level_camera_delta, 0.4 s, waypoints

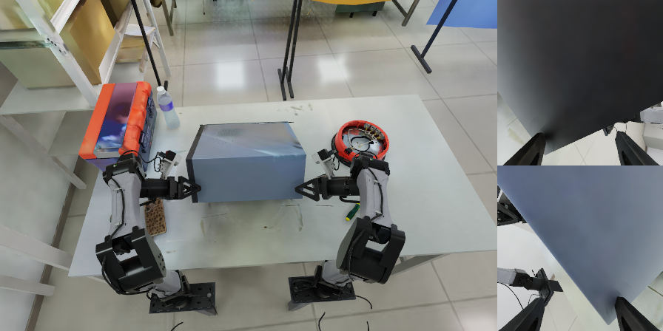R 165 734 388, -86 45 22, 50 69 53, 68. L -187 727 379, 81 53 26, 59 -73 -33, 68. Camera 956, -1 84 54, 100 1 0

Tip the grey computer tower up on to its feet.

R463392546505497509498 L540395544510501501498
